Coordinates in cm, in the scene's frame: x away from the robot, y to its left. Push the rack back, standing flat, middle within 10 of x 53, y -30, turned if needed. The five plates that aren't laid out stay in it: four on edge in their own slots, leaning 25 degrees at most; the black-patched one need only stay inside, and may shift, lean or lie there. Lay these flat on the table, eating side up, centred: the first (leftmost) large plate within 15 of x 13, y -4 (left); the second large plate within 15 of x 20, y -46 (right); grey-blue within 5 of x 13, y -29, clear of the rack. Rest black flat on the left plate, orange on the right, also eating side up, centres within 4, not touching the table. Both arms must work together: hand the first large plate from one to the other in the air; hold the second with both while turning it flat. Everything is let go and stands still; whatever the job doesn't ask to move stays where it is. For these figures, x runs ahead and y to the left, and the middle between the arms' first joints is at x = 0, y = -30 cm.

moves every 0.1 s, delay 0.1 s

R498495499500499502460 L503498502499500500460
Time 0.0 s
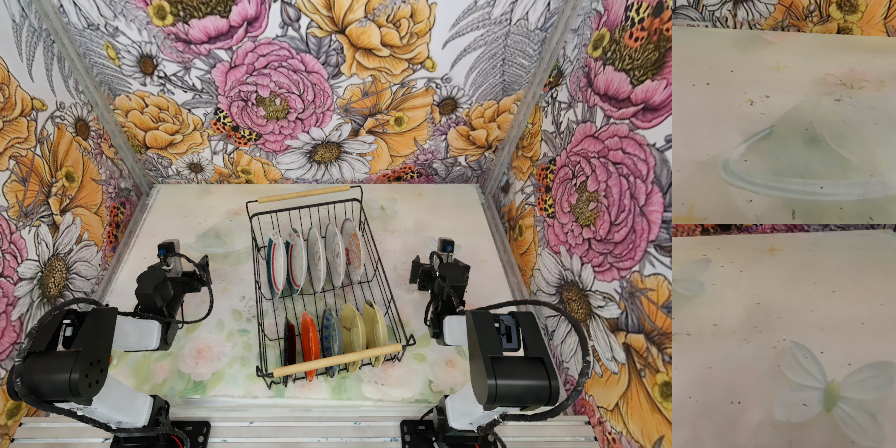C551 R565698385512535593599499488093 L401698385495528596600497506093

R497490499500498503460 L506495504498500499460
R490475496501495508465 L515487509494500499466
R485459494502492512486 L523475516493499498486
R474448491500490516492 L530462522491498497492
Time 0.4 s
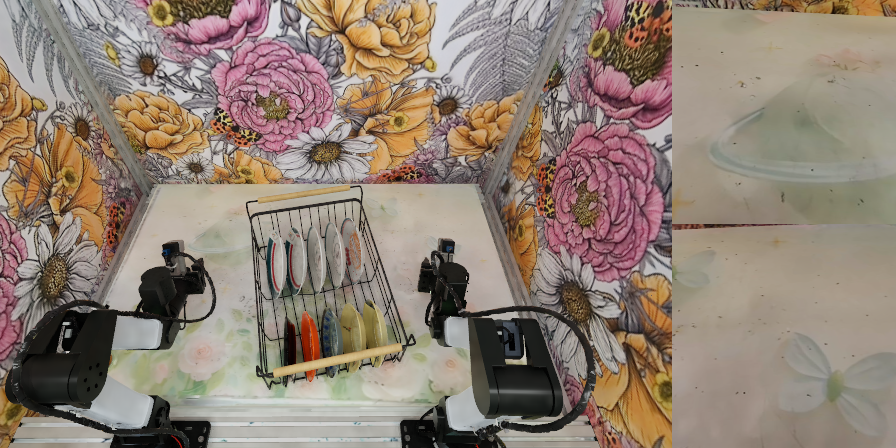C551 R563694383508536593600503491041 L406697386497534594600496504041

R466448488496488519500 L531464522486496496500
R455461481488487519500 L531473518479494496500
R448474475481487518500 L530479515474493496500
R441486470476487514500 L531484511471493497500
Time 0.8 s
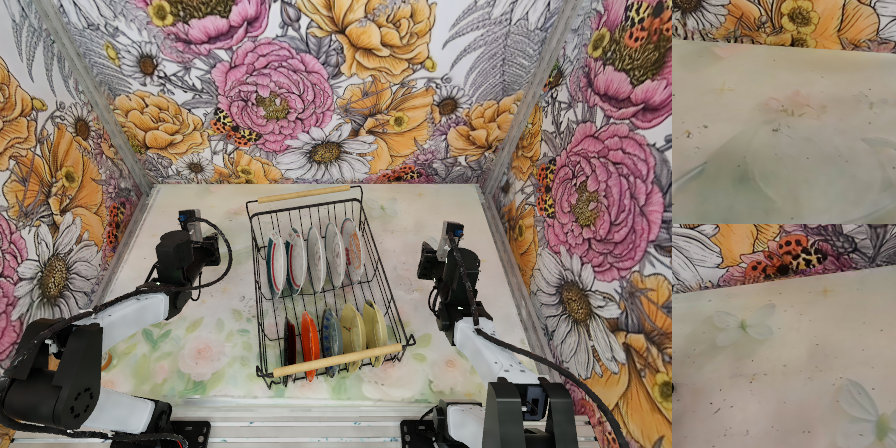C551 R553675381492536593598519501040 L420681396499543590600492505041

R441490466474489511500 L531490508468493497500
R442493461473490507500 L532499502465494497500
R445493459474492504500 L532501497464494498500
R450493456475493500500 L530504491463495498500
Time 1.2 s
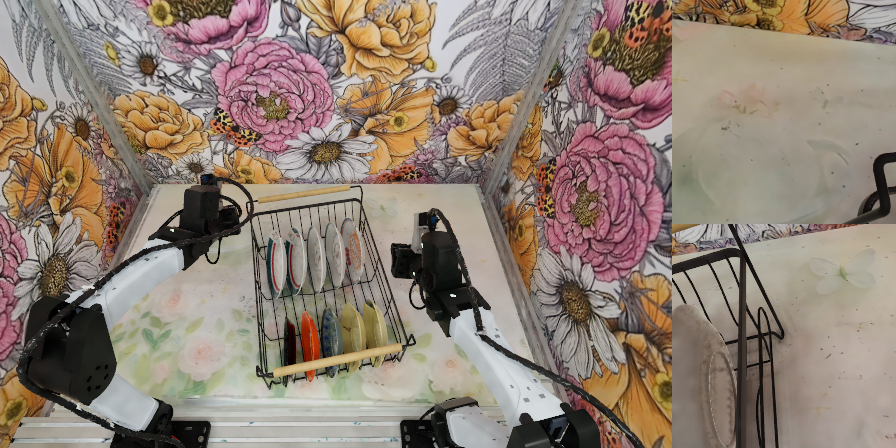C551 R531669372473553580595529513040 L433673404500564577599489509041

R453493455476494497500 L529507487462495498500
R455496455476494493500 L522513481463496498500
R457498454477494491500 L518518477464496497500
R458498453479495489500 L510520473470497498500
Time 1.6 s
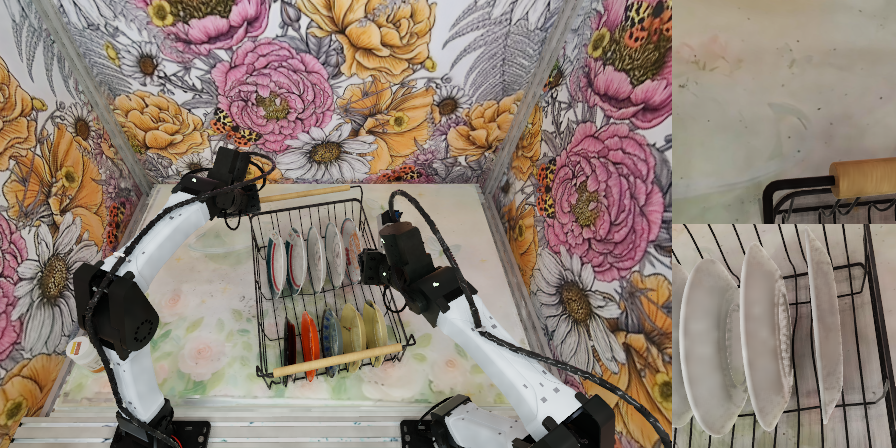C551 R511663360465568564593530520040 L444671407500583556598489515041

R460497452481496488500 L505516474477498499500
R460498453483497487500 L501512475484499500500
R461500455485498486500 L501505481489500500500
R461505458487500486500 L502502487493500499500
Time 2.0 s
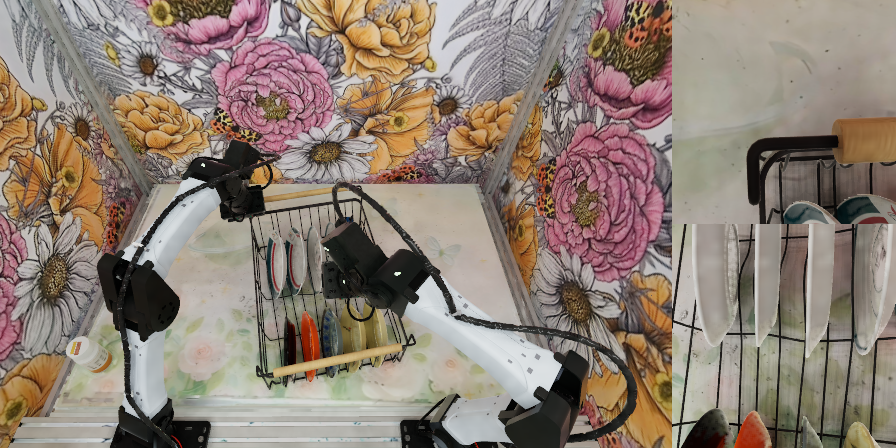C551 R489661344466582546593524526040 L444675402500591542598492518041

R460508460488502487500 L502500491496500499500
R460513463490505488500 L502501493496500500500
R459516465492506489500 L501501493497500500500
R461521469494508490500 L501501493497500500500
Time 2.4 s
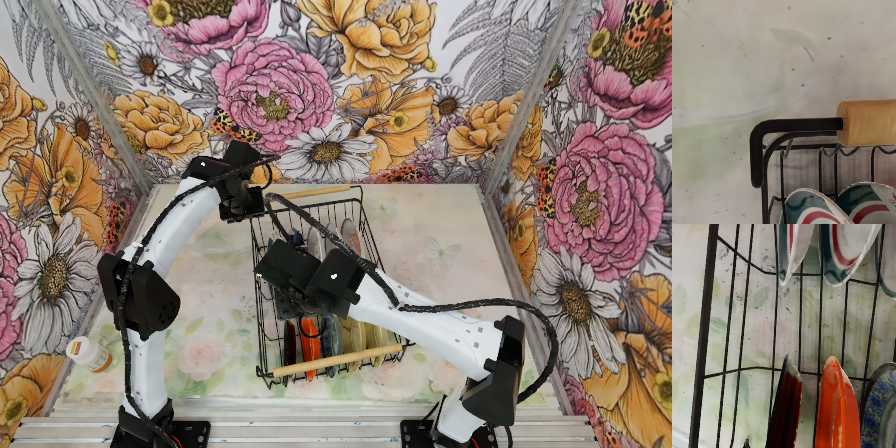C551 R472664334472588537594519527040 L444675402500591541598491519041

R462524473495510491500 L502501494
R472521481496510493500 L502501494
R480518487498510494500 L502501494
R495509494499508496500 L502501494
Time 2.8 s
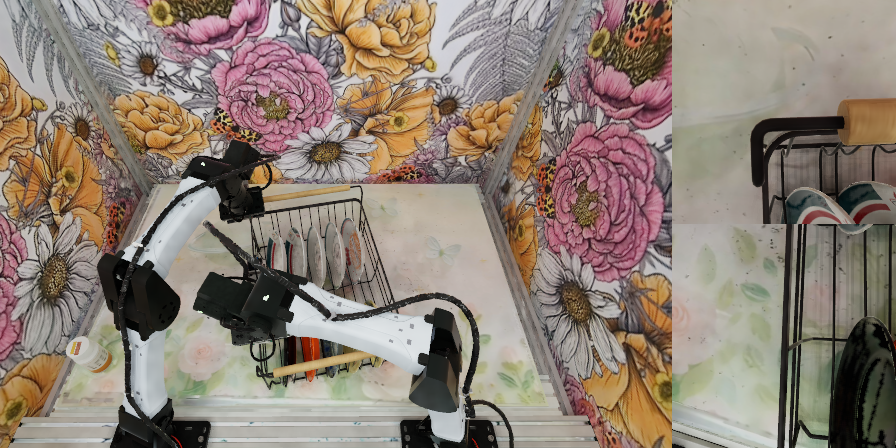C551 R458672326479592533597515521040 L444675402500591541598491519041

R502502498501506497500 L502501494
R507499500501504497500 L501500495
R507499500502502496500 L501500495
R506499500502502496500 L501500496
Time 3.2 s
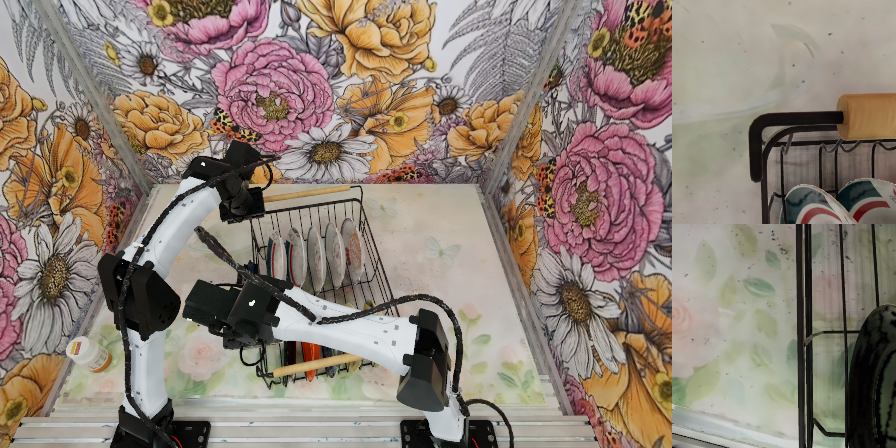C551 R457673325480592533597515517040 L445675401500592540598492519041

R506500500502501496500 L501500496
R506500500501501496500 L501500496
R506501499501501496500 L501500496
R506501499501501496500 L501500496
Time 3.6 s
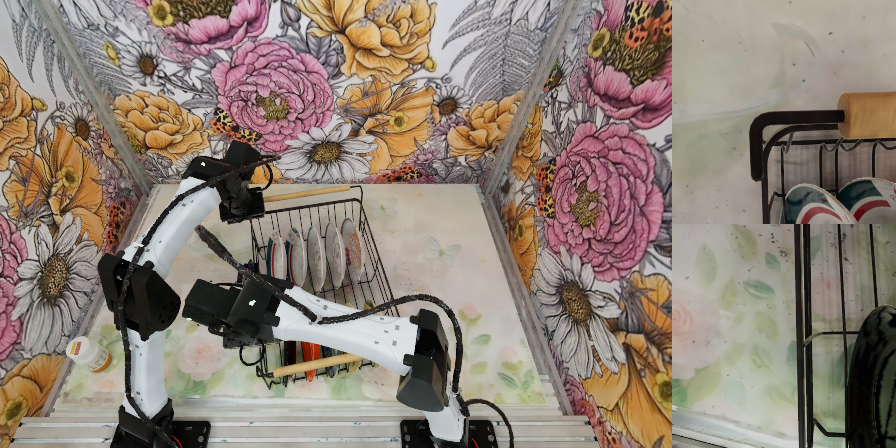C551 R457672325480592533597516516040 L445675401500592540598492519041

R506502499501501496500 L501500496
R506502499501500496500 L501500497
R506502499501500496500 L501499497
R506502499501500496500 L501499498
R506502499501500496500 L501499498
R506502499501500496500 L501499498
R505502500501500496500 L501499498
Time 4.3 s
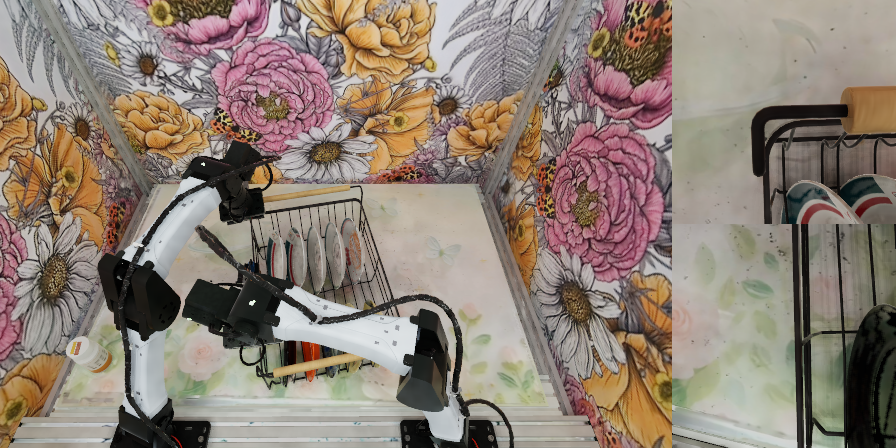C551 R458672325481592534598515516040 L444675401500592539598492519041

R504501500501500497500 L501499498
L501499498
L501499498
L501499498
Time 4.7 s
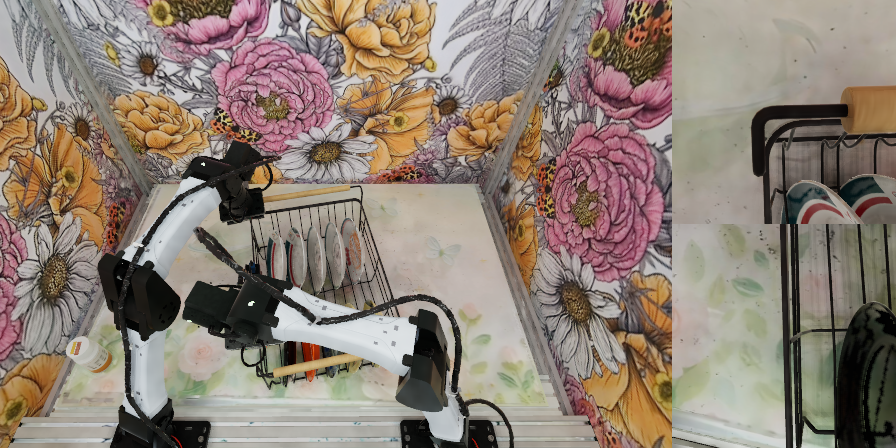C551 R459673325483593534598512516040 L445675400500592539598492519041

L501499499
hold
hold
hold
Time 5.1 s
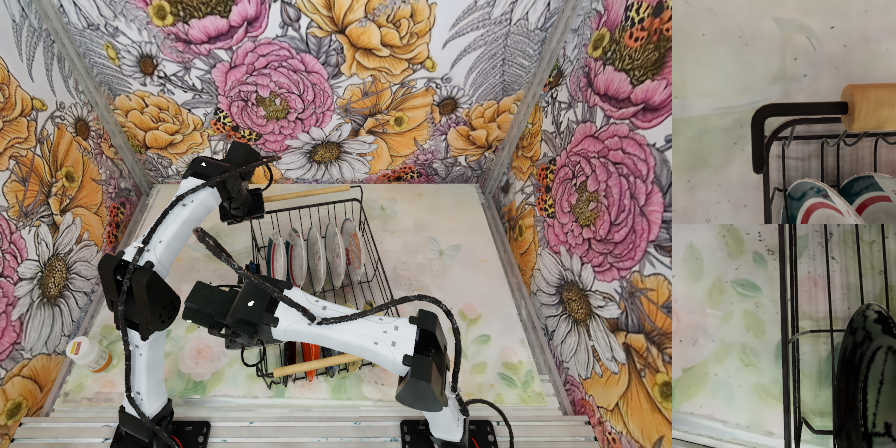C551 R459672325483592534598512516040 L445675400500592539598492519041

hold
hold
hold
hold
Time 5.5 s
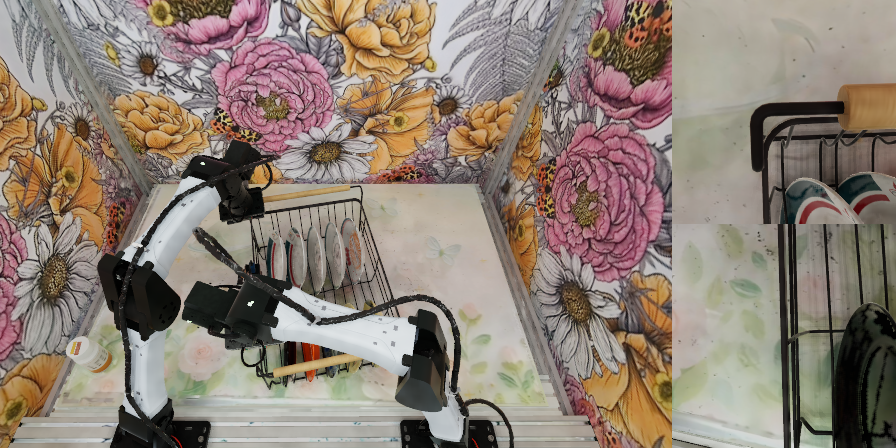C551 R459672325483592534598512516040 L445675400500592539598492519041

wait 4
R500502499 L500501498499500500500
R500504498498500500500 L499504496
R500511496495499499500 L498510492497499499500
R500517494492498498500 L497517488495499499500
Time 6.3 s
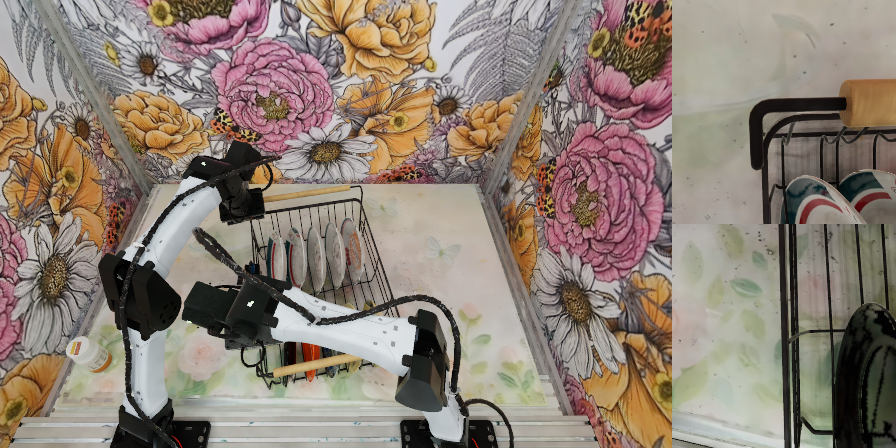C551 R459672325483592534598512516040 L445676400500593537598492519041

R499526494491498498500 L496523489495499499500
R499534495490498498500 L496520493497499498500
R496538499492497499500 L497517502
R493537504494498500500 L498515508503499497500
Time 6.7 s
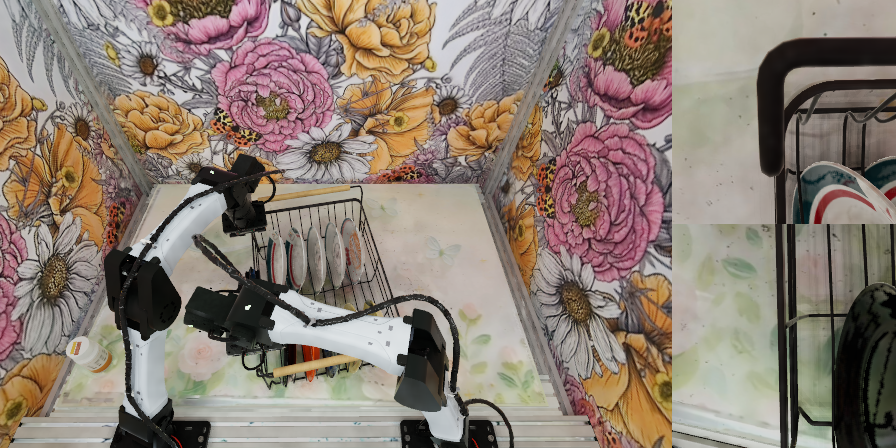C551 R459680323486595528598510517040 L445687396499596528598495520041

R494533507496498501474 L497513510504499498474
R497529507497498500474 L494514509503498499474
R513523507497496497486 L483511504501494502486
R526517508498495494500 L473510498499491504500
